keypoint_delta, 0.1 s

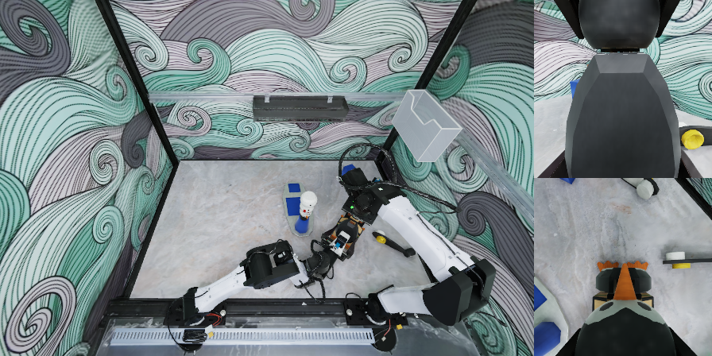R 336 668 422, 30 87 39, 78 1 -63, 57. L 307 774 386, 64 -14 75, 76 1 -65, 78. Camera 869, 0 75 66, 100 0 0

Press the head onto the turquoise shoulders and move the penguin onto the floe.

R500494501532500475467499527 L500500500468500527531500473
